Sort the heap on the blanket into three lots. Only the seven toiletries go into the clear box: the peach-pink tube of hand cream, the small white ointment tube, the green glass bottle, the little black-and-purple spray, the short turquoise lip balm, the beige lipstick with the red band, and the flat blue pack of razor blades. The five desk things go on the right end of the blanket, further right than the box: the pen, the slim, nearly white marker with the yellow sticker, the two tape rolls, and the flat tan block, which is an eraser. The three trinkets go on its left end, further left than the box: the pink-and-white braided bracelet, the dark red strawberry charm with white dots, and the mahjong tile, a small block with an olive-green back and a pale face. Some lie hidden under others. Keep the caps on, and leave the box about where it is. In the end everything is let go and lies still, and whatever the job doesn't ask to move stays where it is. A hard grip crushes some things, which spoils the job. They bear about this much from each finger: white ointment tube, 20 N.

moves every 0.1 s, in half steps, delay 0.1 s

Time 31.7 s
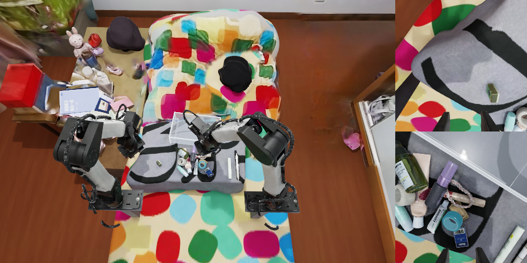C563 R508753358488598518591504541025 L428753351499600499572502569028

R359564514490436499500
R402556507490450499500
R446552497490464499500
R477538490492478499500
R481528492494486503500
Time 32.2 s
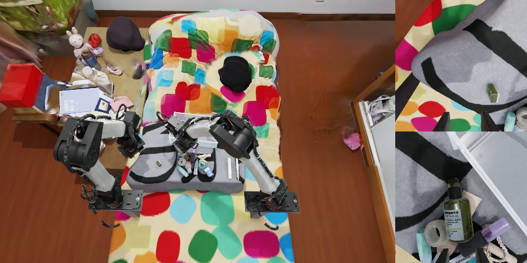C563 R482763364485598513572502569025 L428753351499600499572502569028

R482522498500492502500
R482520504506494499500
R486522499504496498500
R486522499
R488520497
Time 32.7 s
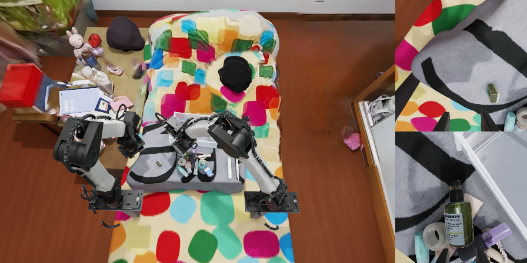C563 R481764365485598513570501572025 L428753351499600499572502569028

R490520499
R492520497
R492520497
R492518497
R494510499
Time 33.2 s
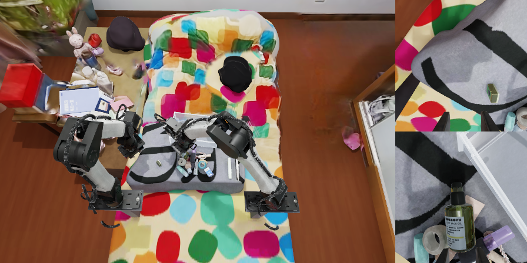C563 R480766364486598513569500572025 L428753351499600499572502569028

R494502501
R496498502
hold
hold
hold
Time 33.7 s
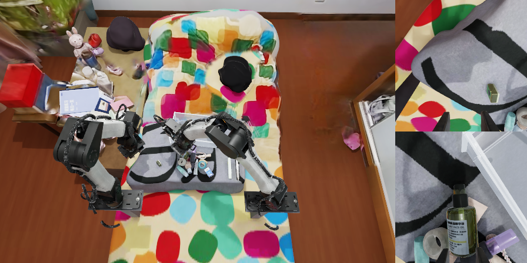C563 R480767364485598513569500573025 L428753351499600499572502569028

hold
R500510500500500500529
R500520500500500500529
R498538500498500498515
R500554500
R500558500495498494500
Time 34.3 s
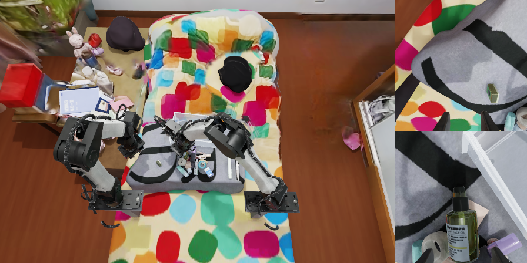C563 R479770365486598513569500573053 L428753351499600499572502569028

R500554498494498495500
R500542498494498495500
R504532496494498495500
R502518496496498496500
R500510498
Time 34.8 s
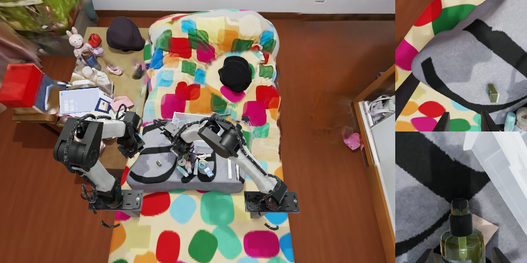C563 R478779365488599512568500574053 L428753351499600499572502569028

R502504496
R505504494
R511508489496500496500
R513508489494500497500
R513508489494500497500
R513508489496500496500
R511508489496500496500
R511508489496500496500
R511508489496500496500
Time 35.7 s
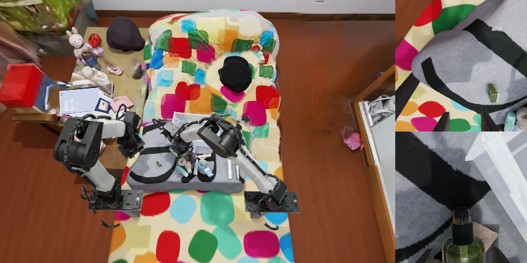C563 R477779366487598512567500574053 L428753351499600499572502569028

R509508491
R509508491
R507506493
R506504495
hold
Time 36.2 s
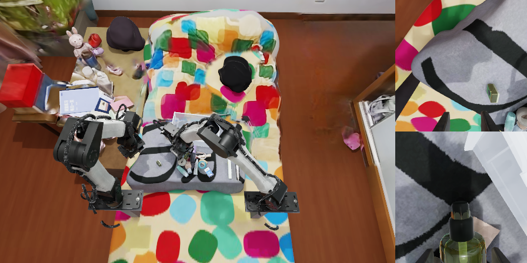C563 R478780365489599511567499574053 L428753351499600499572502569028

hold
hold
R498498502500502502460
R498498502500502502460
R498498500500500502462
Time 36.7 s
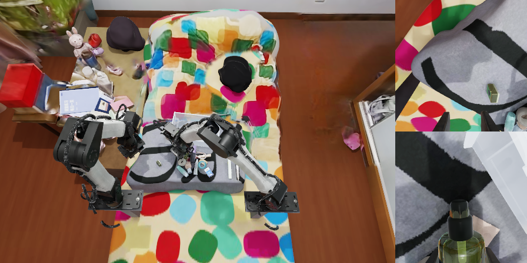C563 R479780365489599511567499574039 L428753351499600499572502569028

R496498500500500502461
R498498500500500502461
R489464507503500506490
R479430514505500510490
R485402509505500508490
R490374505503500506490
R501348514501500506490
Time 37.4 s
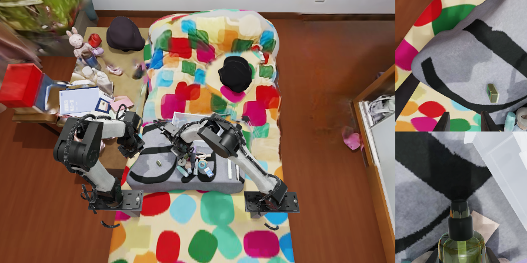C563 R479777364490599510567500574039 L428753351499600499572502569028

R510340519501498506490
R545360534495478510490
R579382551489458515490
R621426580484436519490
R645462594482416522490
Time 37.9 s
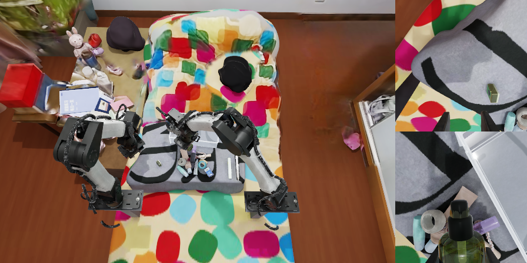C563 R484759366486599505562505579039 L428753351499600499572502569028

R630498583484410523490
R604522565486410525490
R547556550496428522490
R503576536504446522490
R484574519508466517490
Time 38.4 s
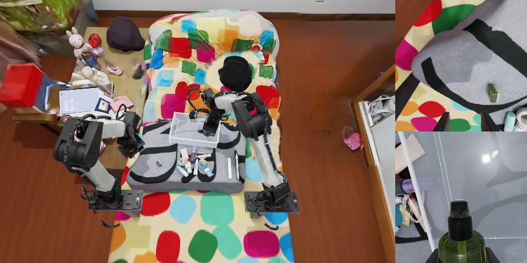C563 R512765384478596485524520595039 L428753351499600499572502569028

R476566526511480515490
R479546530511488513490
R482534524509494511490
R484518519506494505490
R483506516508494501490
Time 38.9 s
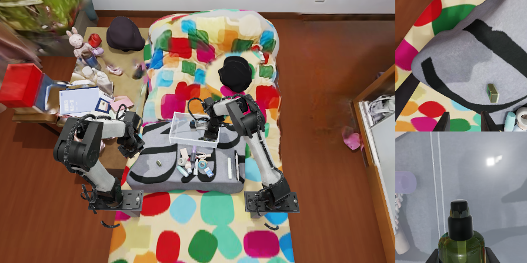C563 R512780383477596482513521597039 L428753351499600499572502569028

R483496516506494501490
R483492518508494501490
R483492518508494503490
R486492519508496501490
R488492519506496501490
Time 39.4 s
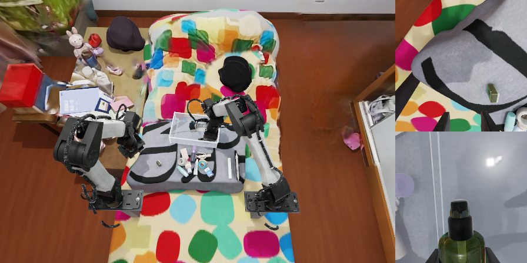C563 R512781383477596482512521597039 L428753351499600499572502569028

R488492519506496501490
R489492517506496501490
R495494508
R498498504
hold
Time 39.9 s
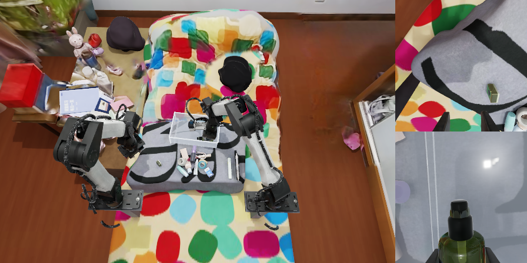C563 R510780385477596484510519598039 L428753351499600499572502569028

R498498502
hold
hold
hold
R500498500500500500514 L500500500500500500512
R500500500500500500508 L500500500500498500512
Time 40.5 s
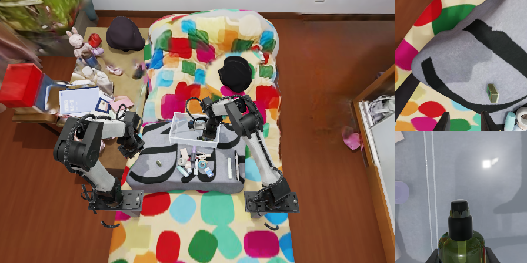C563 R510780385477596484510518598039 L428753351499600499572502569031

R500500500500502500507 L500500500500500500506
hold
hold
hold
hold
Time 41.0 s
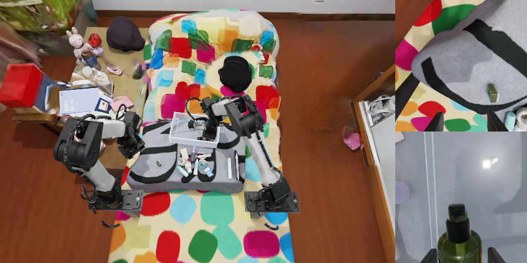C563 R510780385477596484510518598046 L428753351499600499572502569040

R497464512504500502500
R492428525508500505500
R500392522504502504500
R510358519502504502500
R528348504500510498500
R548356480495516494500
R593396456499536488500 L510506501500504500500
R633436436501554484500 L520512502500506502500
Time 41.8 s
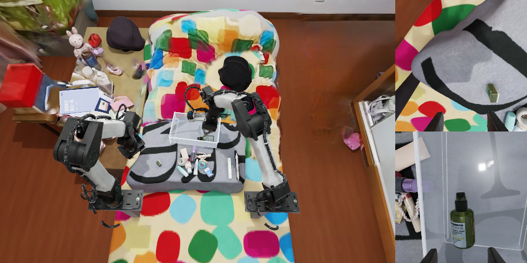C563 R510759386476596488511515598046 L428753351499600499572502569040

R668468423502574478500 L569524510504526504500
R673480437512584477500 L610534521511542507500
R674482445516590475500 L656538537521560508500
R672484447518592474500 L677538555529566508500
R654486452514584475500 L688536564533568505500
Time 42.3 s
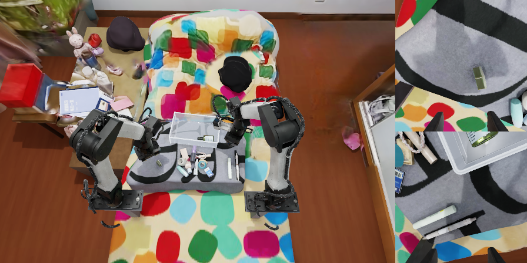C563 R543755366487599492554513583046 L447759350496600499589504545040

R640492452510576475500 L690534566535570505500
R598492469509554483500 L680528559534568503500
R565494480507536489500 L669524552532568501500
R526498504505518492500 L614516540524552502500
R508504517505508494500 L567512534518536504500
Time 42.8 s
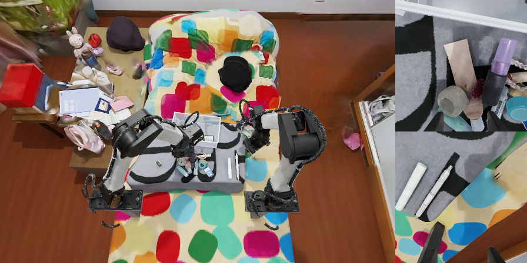C563 R563754358496600497581505559046 L485766358501599516600499501040

R505504516505504494500 L522506524512520505500
R505502516504504496500 L506504522510512505500
R505500512504504496500 L506504518510508505500
R505498512504504496500 L512506517510508505500
R505498508 L510504517510506503500
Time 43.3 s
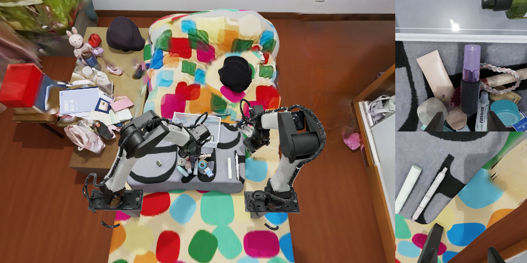C563 R563755359497600498582503558046 L491767360502598520599500490040

R505498508 L508504517510504503500
R505500508 L505502516508504503500
R503500506 L507502513508504501500
L507502513508504501500
L505502514508504501500
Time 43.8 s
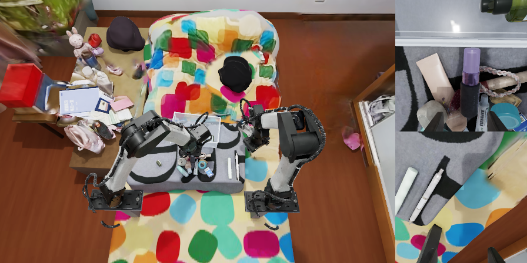C563 R564754360499600500582501557046 L491768361502598520599501489040

L505502512506504501500
L507500509506502501500
L506498505
L504498502
hold
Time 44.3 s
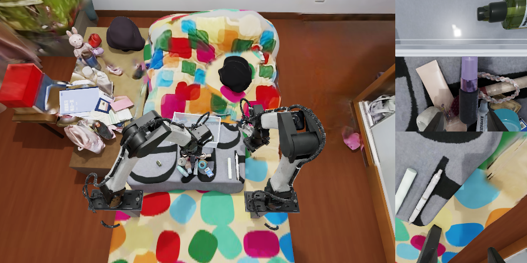C563 R564754360499600500583501556046 L492768362501597524599502488040

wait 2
L500508502
L502516504500500498500
L505532506
L507544509
L507548511496498498500
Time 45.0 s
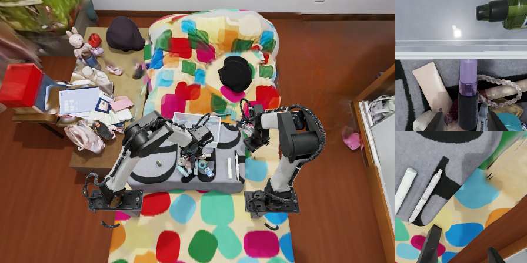C563 R564754360499600500583501556046 L492771363501597524599502487040

L507546515496498496500
L507534513496498496500
L505526512494498495500
L503516506496500496500
L504510500
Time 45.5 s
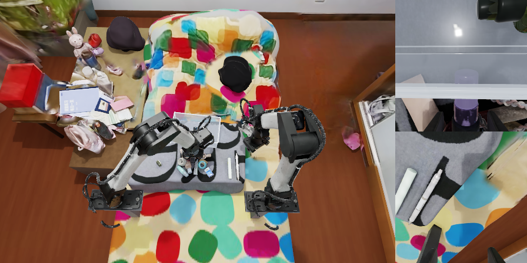C563 R564754360499600500583501556046 L493779364500597523599503488040

L502506496
L502504496
L502504496
L499504494
L499504494
L499504494
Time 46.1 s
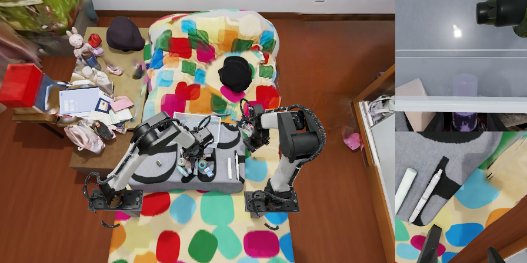C563 R564754360499600500583501556046 L493779365500597524599503487040

L500504496
L498504498
L498502500
L498500500
hold
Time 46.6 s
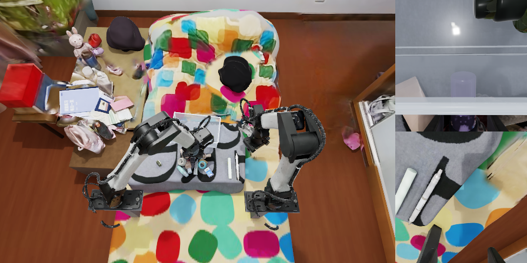C563 R564754360499600500583501556046 L494780364502598522599501487040

hold
hold
L498500500500500502460
L498500500500500502460
L500500500500500502477
L500500500500500502478
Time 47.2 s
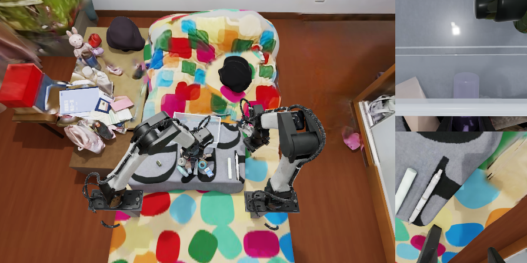C563 R564754360499600500583501556046 L494780364502598522599501487023

L500500500500500502478
L506470505504500498490
L513442511505500494490
L506412495504500496490
L496382482502500500490
L485366485496510496490
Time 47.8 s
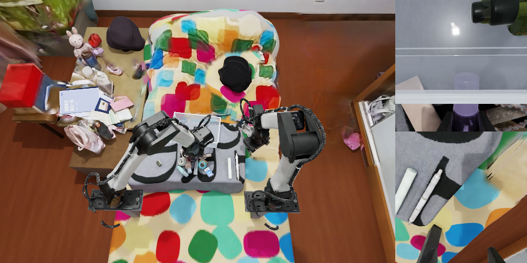C563 R564754360499600500583501556046 L494776365502597522599500487023

L469374487490520497490
L463404509489558491490
L461428536493592485490
L454466544484624483490
L453490538476646482490
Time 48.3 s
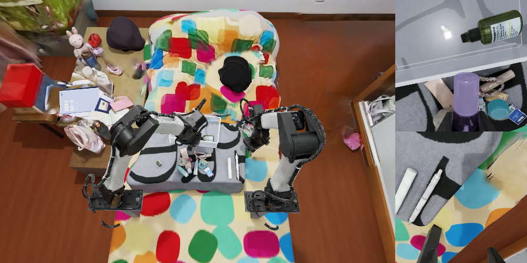C563 R564754360499600500583501556046 L490757371514597518593493464023

L469490537474662480490
L479496534470670477490
L476514520466668481490
L466530507462662483490
L461560485463630493490
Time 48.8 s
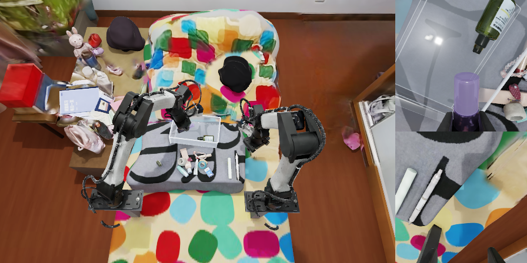C563 R564754360499600500583501556046 L485758392524597491534483407023

L454580460466600501490
L467584447474562502490
L485578467486536499490
L494558480492520499490
L501544486496510498490
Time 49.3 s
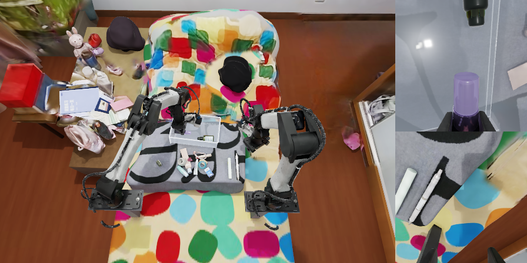C563 R564754360499600500583501556046 L481776392516594471487472405023

L506532481496510498490
L508534473494510501490
L508532473494508501490
L506532473494506501490
L502522476492504501490
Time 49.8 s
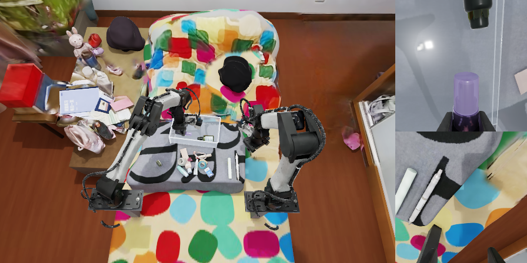C563 R564754360499600500583501556046 L481779392515594471483473405023

L502508480494504501490
L500504480494504501490
L500506478492504501490
L500504480492502503490
L500504480492502503490
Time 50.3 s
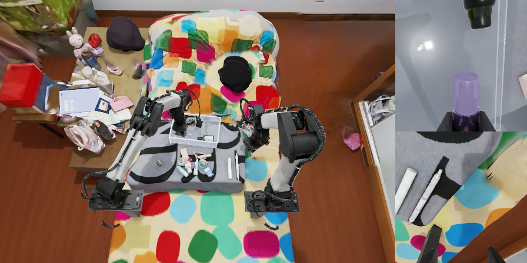C563 R564754360499600500583501556046 L482780392515594470482473405023

L498502482494500503490
L497498486
L495496490
L497494494
L498494496
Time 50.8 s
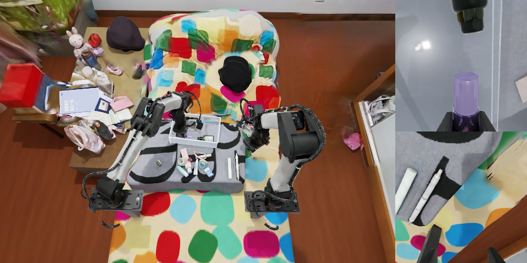C563 R564754360499600500583501556046 L482782390514594469481471406023

L498494496
L500494498
L500494500
L502494502
L502494504
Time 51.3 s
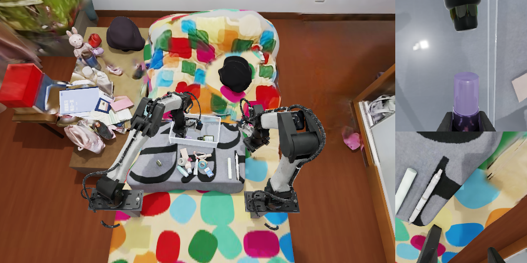C563 R564754360499600500583501556046 L481782389513594467481470406023

L502494504
L502494504
L502494504
R500500500500500502516 L502494504500500498514
R498500500500500502516 L502494504500500498508
R498500500500500502509 L508458519506500495507
L517420537511500493500
R492502499500496502500 L507382538508498495500
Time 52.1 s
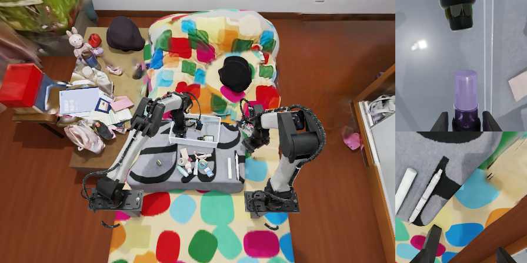C563 R564754360499600500583501556062 L481781388513593466482468407031

R484506497500494502500 L501348538506496495500
R443514495500476502500 L480346520508488497500
R407522490498460502500 L456360498508478501500
R362528486498442502500 L405402464513452509500
R339526490502434502500 L371440449521430512500
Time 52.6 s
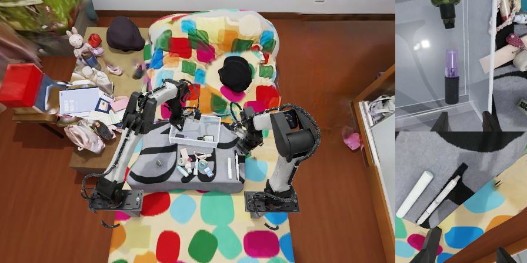C563 R554757358500600498573502568062 L478758389515594468488470405031

R327522495502428504500 L343478447532412519500
R323518497502426504500 L337496474544402524500
R325518497500426502500 L334506488549396530500
R327518493498426502500 L331510491547396536500
R332516487496424498500 L341508494541404537500
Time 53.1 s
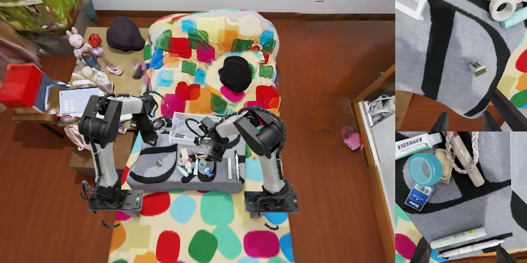C563 R519764354501600498530502595062 L444751365514597480544476414031

R338514480494422497500 L351506497536412539500
R356510478492426495500 L395504513529438530500
R376508477491432493500 L430502522524460522500
R430502482491452491500 L468506543519482516500
R471500486491468491500 L486512551517496515500
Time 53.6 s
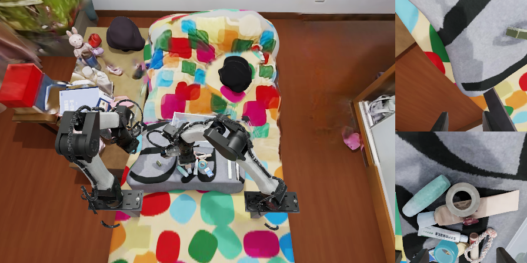C563 R486767353499600499487500599062 L423752356505600492580492440031

R505498490491484489500 L488510551517500513500
R511498493491490491500 L488510547515500513500
R496502500498494498500 L488506545515500511500
R481504508502494504500 L490504545515500511500
R481502508502496504500 L490504545515500509500
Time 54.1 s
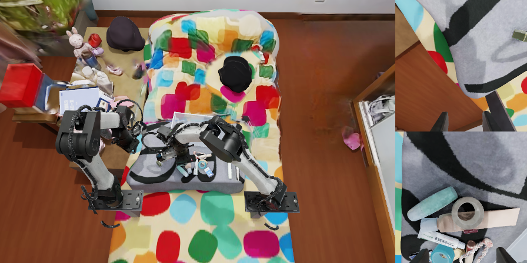C563 R481768351502600498474503596062 L422753357502600494582495442031

R481502508502496504500 L490504543515502509500
R483498508 L491504539513502507500
R482498506 L494502529510502505500
R484498505 L497500516506500503500
R484500505 L499500506
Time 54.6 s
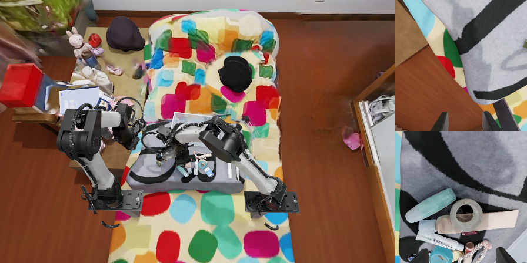C563 R481768352502600498473503596062 L421753362499600499582500442031

R486498505
R492500503
hold
hold
hold
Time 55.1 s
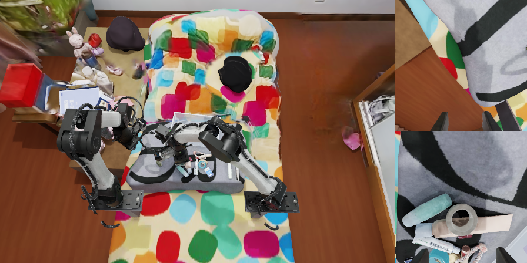C563 R479768352500600499472501596062 L421753363498600501581502442031

R500510500500500500491
R498518502500500502491
R496534502502500502494
R496544502
R498548500
R502548500
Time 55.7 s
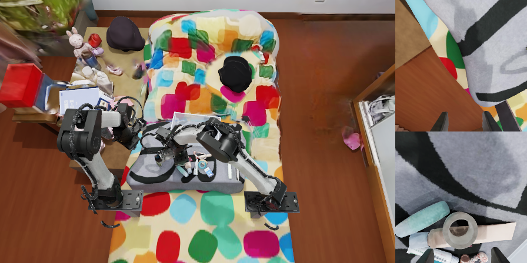C563 R478773353500600499472501596053 L421753363498600501582502442031

R504538500
R504530500
R508520497500502500500
R512516495
R515512493
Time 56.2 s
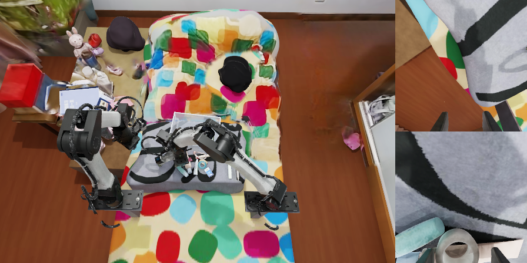C563 R477779353498600500472500596053 L421753363498600501582502442031

R515512493
R517512492497502494500
R517512490495502494500
R517510490495502494500
R515508493
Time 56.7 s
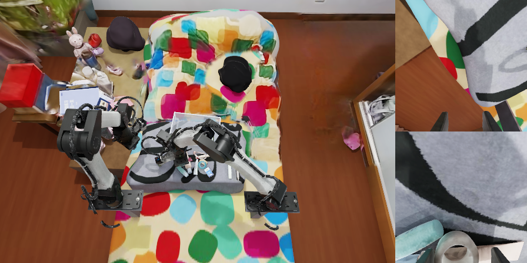C563 R477779353498600500472500596053 L421753363498600501582502442031

R513504493
R512502495
R508502497
R506500497
R504500500
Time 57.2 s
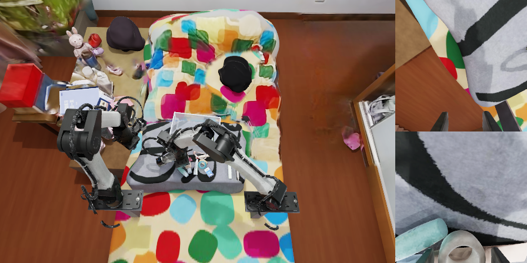C563 R479780352500600499472501596053 L421753363498600501582502442031

R504500500
R504500498
hold
hold
hold
R500500500500500500460
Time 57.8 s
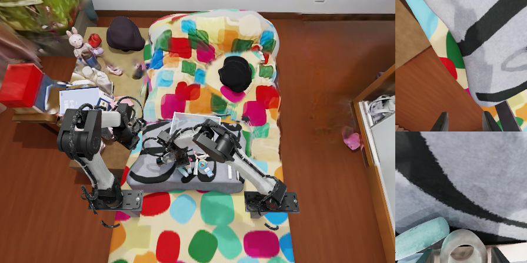C563 R479780352500600499472501596053 L421753363498600501582502442031

R500498500500500500460
R500498500500500500461
R500500500500500500461
R500500500500500500461
R490468505503500506490
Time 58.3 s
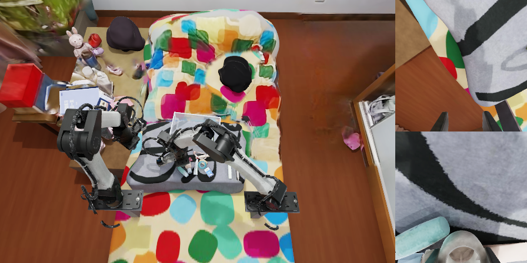C563 R479780352501600499472502596039 L421753363498600500582501442031

R481438512505500510490
R489410509505500508490
R493380507503502506490
R522356520499516516490
R549348534496532524490
R598352562499554536490
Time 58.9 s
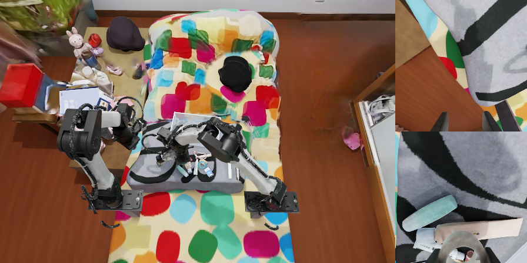C563 R482769351499600497474503596039 L421753363498600500582501442031

R620358592504572548490
R634384605515582555490
R628402613523584560490
R627444615531582558490
R627476619535582555490
